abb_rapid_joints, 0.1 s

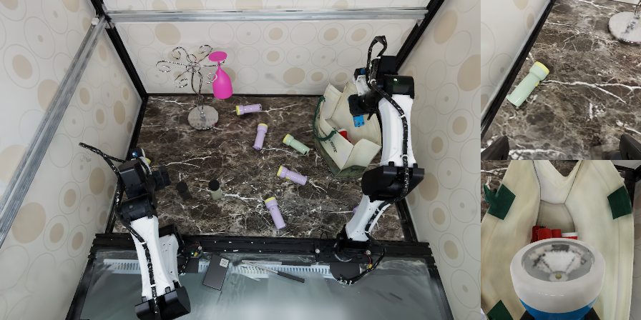R joints -4 109 127 -80 0 -13, 429 -334 283, 46 -3 -89, 14 -98 11, 33. L joints 20 34 42 -48 3 3, 206 377 201, 72 23 -65, 30 -95 0, 91. Camera -178 44 985, 49 3 -87, 3 -100 -2
T_ROB_R: MoveAbsJ [-3.5,109.0,126.9,-80.4,0.4,-13.5], vmax, fine, tool0;
T_ROB_R: g_MoveTo 33.5;
T_ROB_L: MoveAbsJ [20.2,33.8,42.1,-48.3,2.7,2.7], vmax, fine, tool0;
T_ROB_L: g_MoveTo 91.1;

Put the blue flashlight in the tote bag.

T_ROB_R: MoveAbsJ [-3.6,108.5,117.6,-73.7,0.8,-13.7], vmax, fine, tool0;
T_ROB_R: g_MoveTo 0.0;
T_ROB_L: g_MoveTo 92.2;
